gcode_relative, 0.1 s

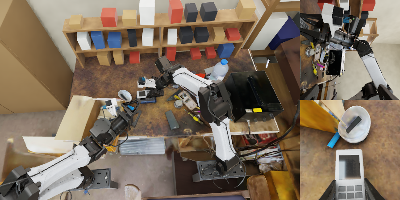R 403 5 79, -1 64 -77, 100 2 1, 44. L 244 50 236, 67 -74 -6, 4 -5 100, 93. Camera -86 19 914, 47 -3 -88, -7 -100 -1

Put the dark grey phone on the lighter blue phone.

T1 G91 G1 X0.0 Y1.6 Z-2.6 A0.0 B0.0 C0.0 S33.5
T2 G91 G1 X0.0 Y0.0 Z0.0 A0.0 B0.0 C0.0 S93.6
